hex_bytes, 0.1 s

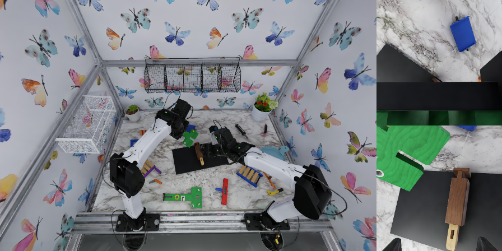R 94 727 433, -50 72 48, 86 36 36, 67. L -41 660 501, 9 88 46, 55 -43 72, 31. Camera 881, 0 78 63, 100 0 0

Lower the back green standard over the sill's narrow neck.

82D8358118D37D17A94937C48428248018568D0FFF
